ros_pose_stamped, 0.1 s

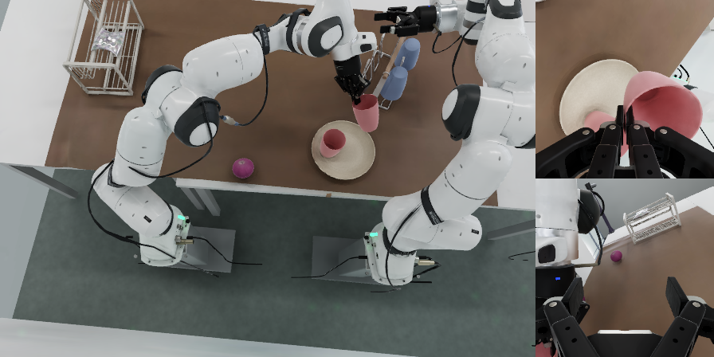R 590 -254 306, -12 99 -9, 90 8 -42, 83. L 390 -219 189, -40 -39 -83, -57 -61 55, 6. Camera -217 21 1193, 31 2 -95, 8 -100 1
right_pose: {position: {x: 0.5904, y: -0.2544, z: 0.3059}, orientation: {x: -0.596, y: -0.434, z: -0.327, w: 0.592}}
right_gripper: {position: 0.0825}
left_pose: {position: {x: 0.3898, y: -0.2187, z: 0.1894}, orientation: {x: 0.889, y: -0.355, z: -0.116, w: 0.266}}
left_gripper: {position: 0.0056}

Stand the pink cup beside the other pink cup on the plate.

right_pose: {position: {x: 0.5883, y: -0.2533, z: 0.3072}, orientation: {x: -0.596, y: -0.433, z: -0.328, w: 0.591}}
right_gripper: {position: 0.0826}
left_pose: {position: {x: 0.3624, y: -0.2438, z: 0.1667}, orientation: {x: 0.863, y: -0.486, z: -0.064, w: 0.123}}
left_gripper: {position: 0.0000}
